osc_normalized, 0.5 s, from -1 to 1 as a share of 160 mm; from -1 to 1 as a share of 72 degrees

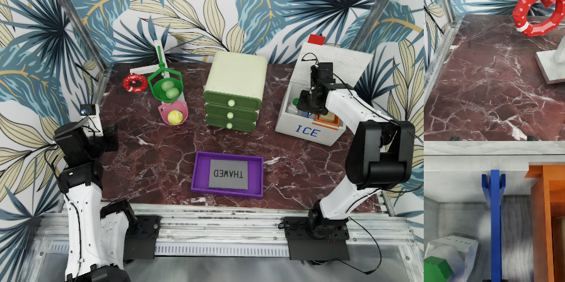R 419 -329 118, 48 -16 -86, -32 -95 0, 5. L 266 364 210, 87 8 -48, 8 -100 -2, 45. Camera -127 11 844, 48 3 -88, 1 -100 -2

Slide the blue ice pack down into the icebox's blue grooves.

[0.000, -0.002, -0.003, -0.002, -0.001, -0.002, 1.00, 0.000, 0.000, 0.000, 0.000, 0.000, 0.000, -0.02]
